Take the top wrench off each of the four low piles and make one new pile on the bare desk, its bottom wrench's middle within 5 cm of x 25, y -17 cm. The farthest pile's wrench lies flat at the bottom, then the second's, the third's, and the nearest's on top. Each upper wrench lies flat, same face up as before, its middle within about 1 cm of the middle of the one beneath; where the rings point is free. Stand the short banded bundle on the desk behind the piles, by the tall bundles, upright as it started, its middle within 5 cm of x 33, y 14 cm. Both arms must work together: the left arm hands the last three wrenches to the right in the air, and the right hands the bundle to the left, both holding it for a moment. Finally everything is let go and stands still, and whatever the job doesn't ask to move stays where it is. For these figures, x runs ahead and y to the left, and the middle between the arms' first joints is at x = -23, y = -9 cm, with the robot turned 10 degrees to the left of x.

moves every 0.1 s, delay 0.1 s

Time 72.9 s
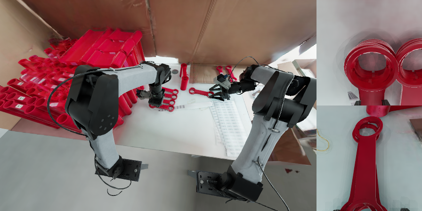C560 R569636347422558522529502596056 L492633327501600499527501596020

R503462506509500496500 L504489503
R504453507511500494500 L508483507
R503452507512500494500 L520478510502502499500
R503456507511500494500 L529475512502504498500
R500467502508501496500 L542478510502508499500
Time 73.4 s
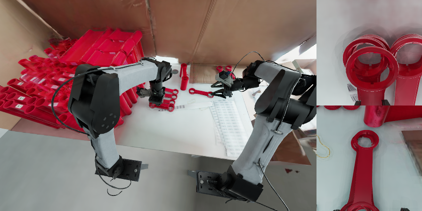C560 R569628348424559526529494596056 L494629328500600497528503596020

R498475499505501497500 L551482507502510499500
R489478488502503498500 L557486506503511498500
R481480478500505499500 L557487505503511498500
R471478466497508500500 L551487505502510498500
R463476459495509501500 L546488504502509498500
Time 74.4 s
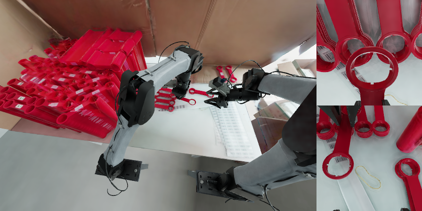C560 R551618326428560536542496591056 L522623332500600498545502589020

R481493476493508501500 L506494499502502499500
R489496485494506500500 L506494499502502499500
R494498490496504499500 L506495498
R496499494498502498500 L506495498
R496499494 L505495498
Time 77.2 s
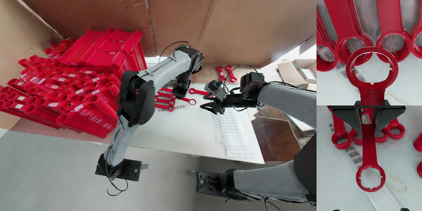C560 R546617320431562537548501588056 L522623331500600498545502589020

R490507506500499501500
R486511508
R483516509497499501500 L501499499
R481521509495499502500 L501499499
R484522508494499501500
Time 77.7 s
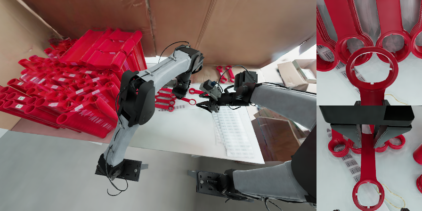C560 R540617325430560539545495589056 L522623331500600498545502589020

R487523505493500501500 L502499499
R492519503494501501495 L502499499
R494517502494502501495
R497515501494502501500
R498514501494502501500
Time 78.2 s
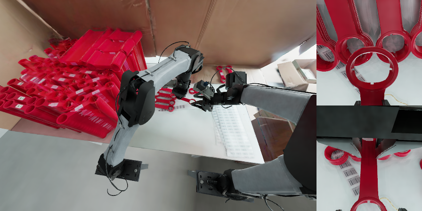C560 R536620326429560537544497590052 L522623331500600498545502589020

R499514500495501501500 L502499500
R500513500495501501500
R500513499496501500500
R500512499496501500500 L502499500
R500512499496500500500 L502499500
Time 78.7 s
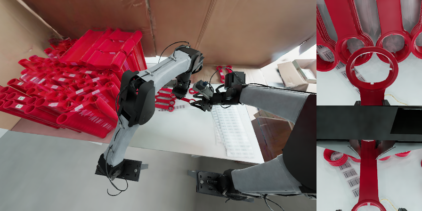C560 R536621327429560537545498589052 L522623331500600498545502589020

R500511500496500500500 L502498500
R500510500496500501500 L501499500
R500510500496500501500 L502498500
R500511500496500501500 L502499500
R500510500496500500500 L502498500
R500510500496500501500 L502498500
R500510500496500500500 L502499500
R501510501497500500500 L502498500
R501510501497500500500 L502499500
R500510501497500501500 L501499500
R501510501497500500500 L502498500
R501510501497500500500 L501499500
R500510501497500500500 L502498500
R500510501497500500500 L502498500
R501510501497500500500 L502498500
R501510501497500500500 L502499500
R501510501497501500500 L502499500
R501510501497500500500 L501498500
R501510500496500501500
R501510500496500501500 L501499500
R501510501497500501500 L502498500
R501509501497500500500 L501498500
R501509501497500500500 L501498500
R501509501497500500500 L502499500
R501509501497500500500 L502499500
R501511501497500500500 L501498500
R501513501
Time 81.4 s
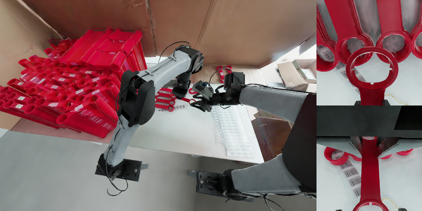C560 R536622326429561536545499589052 L522623331500600498545502589020

R501511501 L501498500
R501508501 L502499500
R501507502 L502498500
R501507501 L502499500
R501507502 L502499500
R501506502 L502498500
R501507501 L501499500
R501506501 L502499500
R501506501 L501498500
R501506501 L501498500
R501506501 L502498500
R501506501 L502499500
R501505502 L502499500
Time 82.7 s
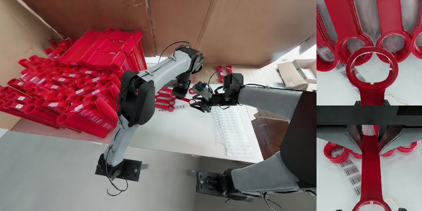C560 R536624326429561535545501589052 L522623331500600498545502589020

R501504502 L501499500
R500501502
hold
hold
hold
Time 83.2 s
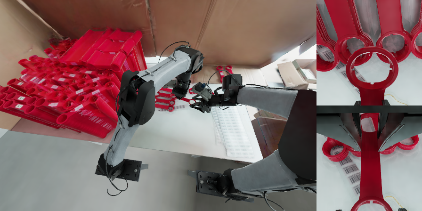C560 R536625326429562534545502589052 L523623331500600498545502589020

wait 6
R501497501
R501495501
R501495501
R501495501
R501495502
R501495502
R501495502
R501495502
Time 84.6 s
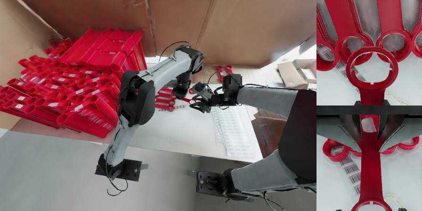C560 R536625326429562534545502589052 L523623331500600498545502589020

R501495502
R501495502
R501495502
R501496502
R501496502
R500497501
R500497501
R500497501
R500497501
R500497501
R500497501
R500497501
R500497501
R500497500
R501497500
R500497500
R500497501
R500497501
R500497500
R500498500
R500498500
R500499500501500500460
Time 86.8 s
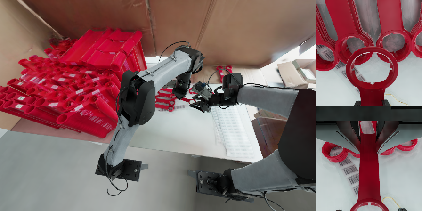C560 R536624327429562534545502589052 L523623331500600498545502589020

R500500500501500500460
R500500500501500500464
R500500500501500500464
R500500500501500500464
hold
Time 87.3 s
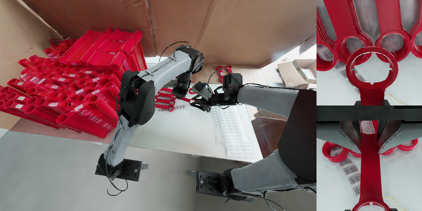C560 R536625326429562534545502589037 L523623332500600498545502589020

L501499500500501500514
L501499500500501500513
R500500498 L501499500500501500507
R500501497
R500501497
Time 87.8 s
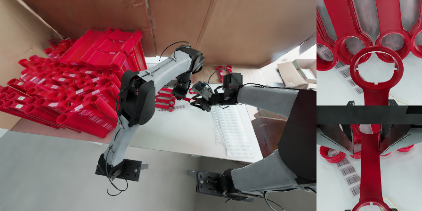C560 R536624327429561535545500589037 L523623331500600498545502589032

R500501497
R500501497 L501498500500500500516
R500501497 L501497501500500499516
R500502497 L501492502501503499511
R501503497 L500487502502506498500
R507505499 L497482504504516496505
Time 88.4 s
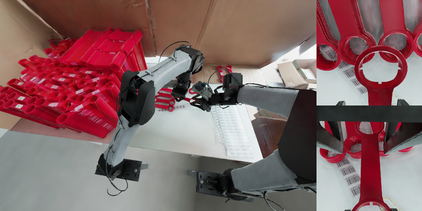C560 R536624327429561535545500589037 L522623331499600497547503588051

R514506500 L494478505505524495500
R527506505499498501490 L488475506508535494508
R538505512 L486476508510543493506
R546504520503496501490 L481480509510548495508
R548502521505494500490 L479484510511550497506
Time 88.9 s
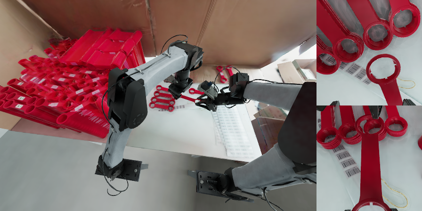C560 R545625328429563532546506589037 L521616331506600504575492566061

R547501526507493500490 L480486510512552498509
R545502529508492500490 L480486508514553499506
R538503531507493500490 L482485508514553499506
R532505531507493500490 L484485508513553498500
R521505526505494500490 L489487508511554495500
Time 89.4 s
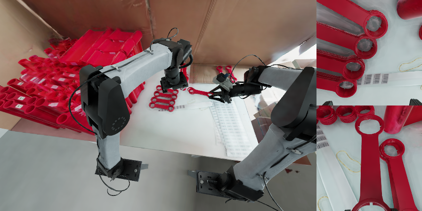C560 R564624338427562529540504591037 L513610335517598513598482500073

R514506520504496500490 L493489508509554493500
R508507511503498501490 L497490507509555490500
R504507506 L501489506509555486500
R503508503 L504487507511555483500
R503508503 L506486508513554481500
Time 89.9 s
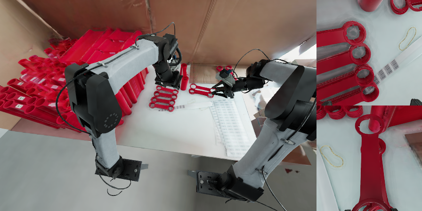C560 R567624343427562529537500593037 L510607337535594504576474440073

R503508502 L507488509516553479500
R503508502 L507493509516552478500
R503507502 L507496509518550477500
R503507502 L507495510520549475500
R503507502 L507493509521544475500
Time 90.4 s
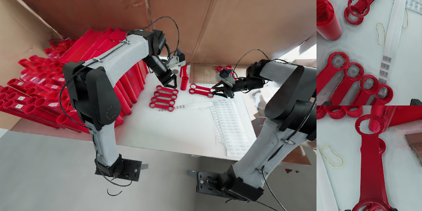C560 R567624343427562529537499593037 L511603340556583491519477405073

R503508502 L507492509521539475500
R503508502 L506494508517529479500
R502507501 L504496507513522482500
R501505502 L503498506508513488500
R501504502 L501500507504507492500
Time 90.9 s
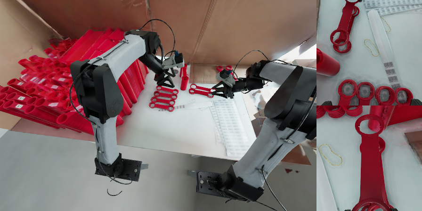C560 R568625343427562529537500593037 L513601342567572484481495402073

R501504501 L500501507501503494500
R501503501 L500502507499501495500
R501503501 L499503507499500496500
R501503501 L498504507498499497500
R501502500 L498504507498499497500
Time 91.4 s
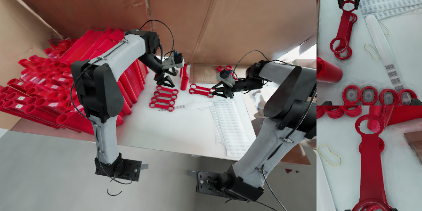C560 R568626343426561529537501593037 L514600342569570483476500403073

L498504507498499497500
L498504507498499497500
L498504507498499497500
L498504507498499497500
L498504507498499497500
L499504506498499498500
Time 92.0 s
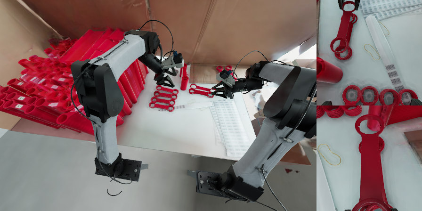C560 R568626343426561529537501593037 L514600342570569482476499403073

L500502504
L501499502
L501498501
hold
hold
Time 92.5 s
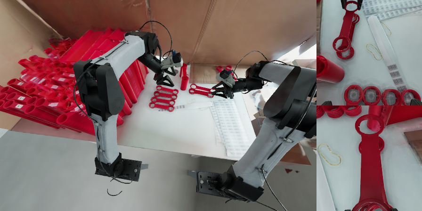C560 R568626343426561529537501593037 L514601343571569482477499403073

hold
R500502501
R500504501500499500490
R500508502500498500490
R500512503
R500514504500497499490
R500514504500497499490
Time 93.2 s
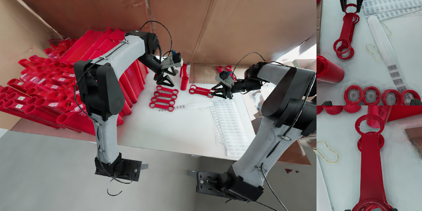C560 R568629344425561527536502593037 L514601343571568482477499403073

R500511504501497499490
R499509502
R498506501
R498505501
R499504501
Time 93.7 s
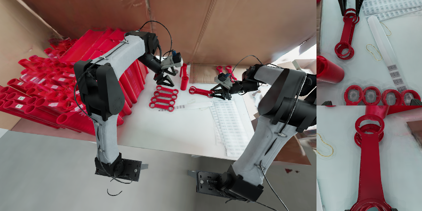C560 R569633345425560526534502594037 L514601343571568482477499403073

R499504501
R499503501
R499502502
R499502502
R498502501
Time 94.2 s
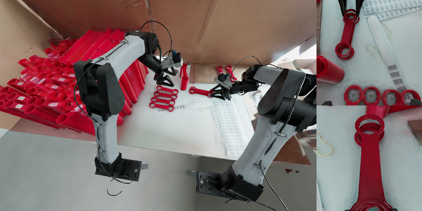C560 R569633345425560526534502594037 L514601343571568482477499403073

R498502501
R499502501
R499502500
R499502501
R498502501
R498502501
R498502501
R499502501
R499502501
R499502501
R498502501
R498502501
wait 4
R499501499
R499501499
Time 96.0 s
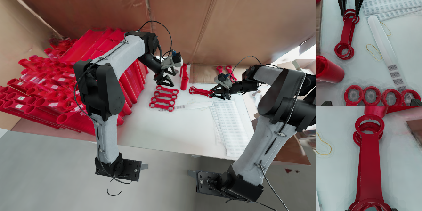C560 R569633345425561526534501594037 L514601343571568482477499403073

R499501499
hold
R499501499
R499501499
R499501499
R499501499499500500521 L498498500502499501500
R499501499499500500521 L497495500503499501500
R499499499500500500522 L493489500506498503500
R500497500 L490483501509498505500
R500488501503500498500 L485475501513496507500
R501479503505500497500 L481465500517496509500
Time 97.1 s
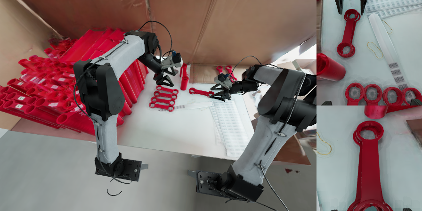C560 R569633345425561526534501594060 L512600344569571485477501403073

R500467503506502495500 L479459500519495509500
R499455505507504493500 L478461500519495510500
R493448505503511492510 L480469500516495510500
R487449504498517492510 L481474501514495509500
R479459500490526494510 L485479500511496507500
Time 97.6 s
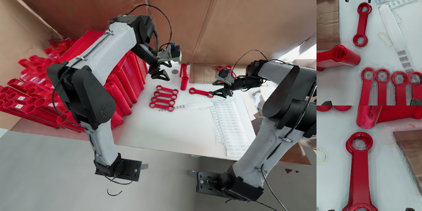C560 R568622348433565536539489591069 L507589345562578501480518404073

R474468499486532495505 L487481499510497506500
R470477496483538498500 L490483499508498504500
R469482496484541499500 L492484498507498503500
R471486496486544501500 L494485497506499502500
R473488497488546502500 L494484497506499502500
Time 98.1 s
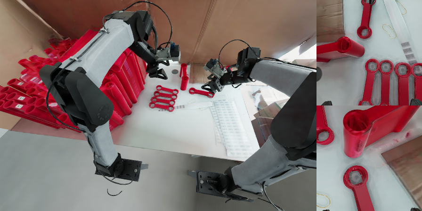C560 R553614351454573551569493572074 L505588346559580505481520404073

R475488498492547503500 L495484497506499501500
R477487499495548503500 L495484497506499501500
R479486499499548504500 L495484497506499501500
R482484500502548504500 L495484497506499501500
R487486501505545504500 L495484497506499501500
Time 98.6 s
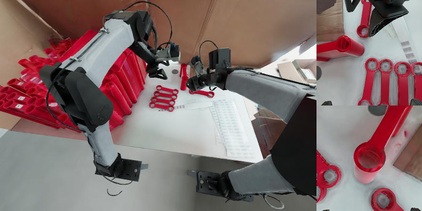C560 R538612351477575561593498538074 L505588346559581505481520404073

R491487503507541504500 L495484497506499501500
R500490504508533503500 L495484497506499501500
R505495505507526503500 L496486497505499500500
R511500503504518501500 L498494498
R511506501501513500500 L499502500
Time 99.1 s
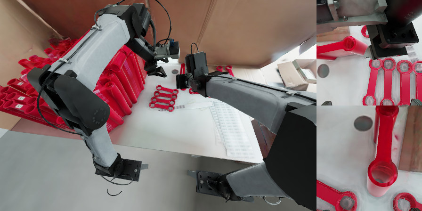C560 R531609353498569572600501501074 L504582345559580511482527405073

R509507500500508499500 L500508500
R506506499500506499500 L500509500
R505503499500504499500 L500509500
R505502498500504499500 L500509500
R504502498500504499500 L500509500
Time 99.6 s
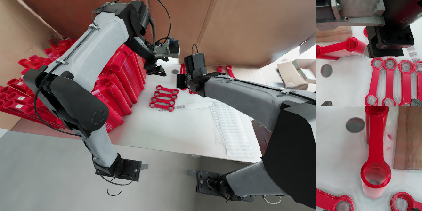C560 R532610354501570572600501497074 L504582345559580512482527405073

R504502498500503499500 L500509500
R504502498500503499500 L500507500
R504502499500503499500 L500505500
R505502498500503499500 L501504500
R505502498500503499500 L500504500
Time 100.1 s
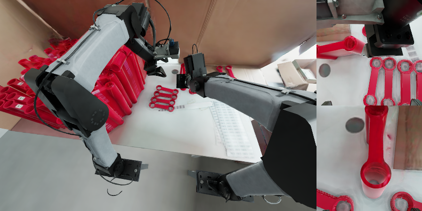C560 R532610354501570572600501497074 L504583345559580511482526405073

R504502498500503499500 L500504500
R504502499500503499500 L500503500
R504502498500503499500 L501503501
R504502498500503499500 L501503501
R505502498500503499500 L501502500
R504502498500503499500 L501502501
R504502498500503499500 L501502501
R504502498500503499500 L501502501
R504502498500503499500 L501502501
R504502498500503499500 L501502501
R504502498 L501502501
R503502499 L501502501
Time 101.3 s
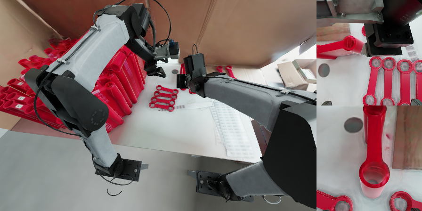C560 R532611354503570572600501496074 L503583345559580511482526405073

R502500500 L501502501
L501502501
L501502501
R501502502 L501502501
R501504504 L501502501
R502510510 L500502501
R503514515 L501502500
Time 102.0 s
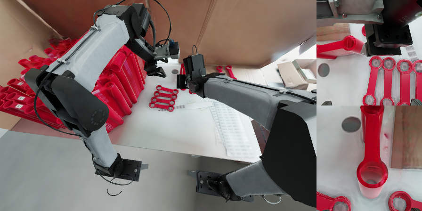C560 R532612354503570572600501495074 L503583345559580511482526405073

R504517521500501500500 L500502501
R503516527 L500502501
R505509530503502501493 L501502500
R505505530504501501493 L500502501
R504501525504501501493 L500502501
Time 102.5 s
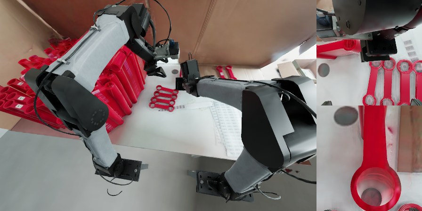C560 R533623360505572569600500493070 L503583345559580511482526405073

R503500522503500501500 L501502500
R503497519503500501495 L501502500
R503494518504500501500 L500502500
R503492515504499501500 L500502501
R502491513503499501500 L501502500
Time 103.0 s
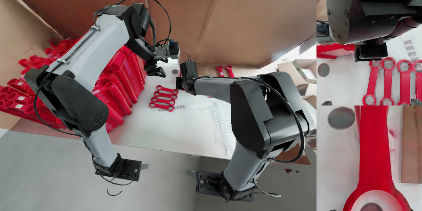C560 R533627364506571570600500492062 L503583345559580511482526405073

R502491512503499501500 L501502500
R502490512503499501500 L500502500
R502490511503499501500 L500502500
R502489511503499501500 L501502501
R502489510503499501500 L500502501
R502489511503499501500 L501502500
R502489510503499501500 L501502500
R502489511503499501500 L500502501
R502489510503499501500 L500502500
R501489510503499501500 L501502500
R501489510503499501500 L501502501
R502489510503499501500 L500502501
R502489510503499501500 L501502500
R502489510503499501500 L501502500
R502489510503499501500 L500502501
R502490510503499501500 L500502500
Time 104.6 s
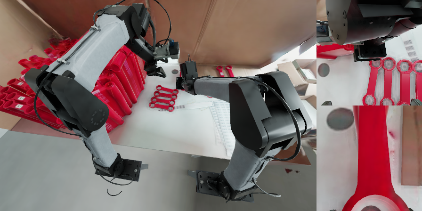C560 R533627365506571570600500492062 L503583345559580511482526405073

R501491509 L500502500
R499495505 L501502500
R498497503 L501502500
R499498503 L500502500
R499498503 L501502501
R499498503 L501502500
R499498503 L500502501
R499498503 L501502500
R499498502 L500502501
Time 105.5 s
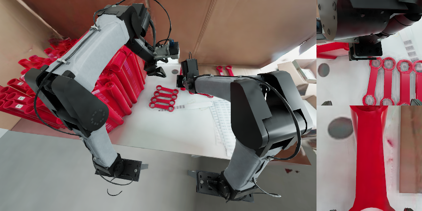C560 R534625367505570572600501492062 L503583345559580511482526405074

R500499502 L500502501
R500499502500499500460 L501502500
R500500502500499500460 L501502500
R500500502500499500460 L500502500
R500500502500499500466 L500502500
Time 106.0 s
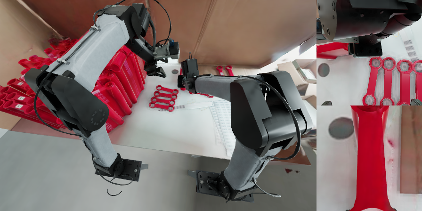C560 R534625367505570572600501492035 L503583345559580511482526405074

R500499502500499500466 L500502501
R500500502500500500466 L500502501
L501502500
L501502500
L500502500
L500502501
L501502500
L501502500
L500502500
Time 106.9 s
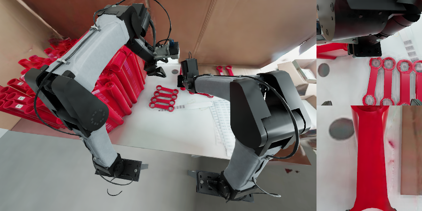C560 R534625368505570571600501492035 L503583345559580511482526405074

L501502500
L500502500
L500502501
L501502500
L501502500
L500502500
L500502500
L500502500
L501502500
L501502500
L500502500
L500502500
L501502501
L501502500
L501502500
L501502500
L500502500
L500502500
R500496500501500500490 L500502500
R500492500502500500490
R500481500504500500490
R500471500505500501490 L500502500
R500455499505500501490
R501439497505500501490 L501502500
R501431498506499501490
R500424501508498501490
R502429500509493502490
R504437497509489502490
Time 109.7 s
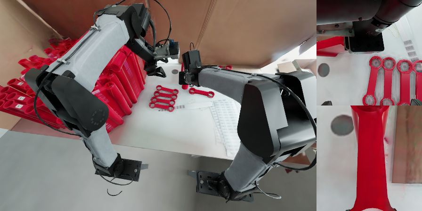C560 R535615364504575566600499495035 L503583345559580511482526405074

R508451490508481502490
R508460485507474502490
R507469478507467502490
R505477472506462502490
R502483469506459502490
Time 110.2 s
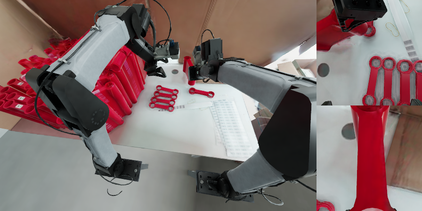C560 R542607361488574567599502516035 L504583345559580511482525405074

R499484468506457502490
R497483468508456502490
R495482470510455503490
R496480474513455504490
R497479479514455505490
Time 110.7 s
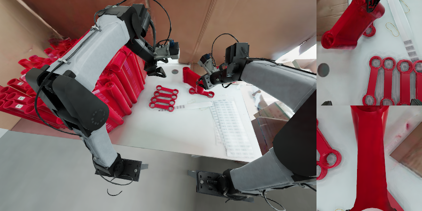C560 R548610347459577549582508557035 L504583345559580511482525405074

R498485483515455505490 L501504500498501500500
R499492484515455506490 L503507500496501499500
R499493487516459506490 L508514499492502496500
R499492492518464506490 L513516497490503493500
R498489497518473506490 L518521495486504490500
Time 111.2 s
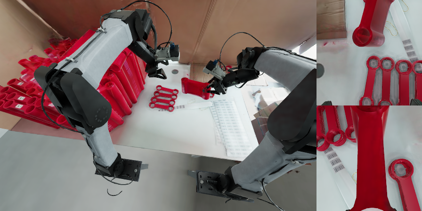C560 R551612336436574521545513589035 L504588346558581506482521404074

R496489499516480506490 L522526493482505488500
R494489502513487505490 L522526493482505487500
R493489503509493505490 L521522493483504488500
R493489503506496505490 L516510494488503489500
R492490502504498506490 L513503495492503490500
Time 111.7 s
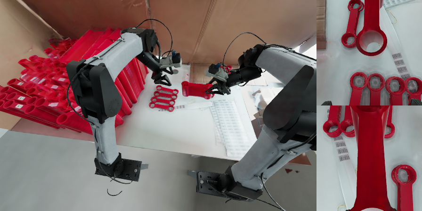C560 R553611335432572515524503597035 L511602345566574486479501402074

R492491502504499506490 L509496496495502492500
R492491502503500506490 L507493496497501494500
R492491502502500506490 L505492497499501496500
R492491502502500506490 L504493498499501496500
R492491502503500506490 L503493498499501497500
